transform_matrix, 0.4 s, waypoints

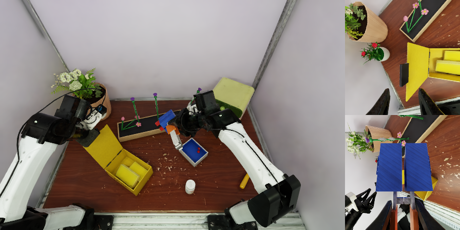R 310 -60 295, 29 73 -62, -29 -55 -78, 33. L 268 267 311, 51 13 -85, -48 -78 -40, 42. Camera -113 -69 877, 64 2 -77, 0 -100 -2
right matrix: 0.912 -0.293 0.288 0.310 -0.407 -0.546 0.732 -0.060 -0.058 -0.785 -0.617 0.295; gripper: 0.033
left matrix: 0.718 -0.476 0.508 0.268 -0.609 -0.783 0.127 0.267 0.337 -0.400 -0.852 0.311; gripper: 0.042

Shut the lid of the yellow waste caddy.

right matrix: 0.841 -0.240 0.484 0.346 -0.510 -0.648 0.565 -0.114 0.178 -0.723 -0.668 0.312; gripper: 0.000
left matrix: 0.716 -0.502 0.485 0.269 -0.620 -0.776 0.113 0.266 0.320 -0.382 -0.867 0.305; gripper: 0.043
